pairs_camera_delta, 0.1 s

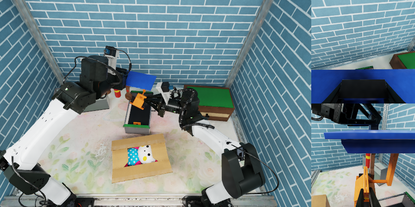R -38 -18 730, -96 -24 14, 27 -73 62, 6. L -144 -126 680, 25 -47 85, 96 22 -16, 56. Camera 875, 2 -64 -77

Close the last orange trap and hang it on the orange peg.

R: position x=+2 y=-5 z=+5 rotation rx=-0.3 ry=+0.1 rz=-0.1 grip=-6 | L: position x=+0 y=+0 z=+0 rotation rx=-0.1 ry=+0.1 rz=+0.1 grip=-42
